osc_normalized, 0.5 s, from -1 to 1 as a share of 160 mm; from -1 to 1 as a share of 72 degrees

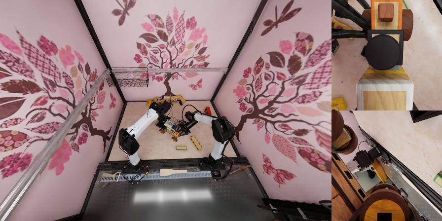R 215 -47 135, -45 80 -40, -24 -54 -81, 51. L 237 55 206, -5 -30 -95, -81 57 -14, 31. Camera -140 80 871, 64 -3 -77, -4 -100 0

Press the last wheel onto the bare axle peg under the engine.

[0.167, -0.081, 0.019, -0.007, -0.080, -0.080, 0.78, -0.094, 0.011, -0.100, 0.032, 0.011, -0.070, 1.00]
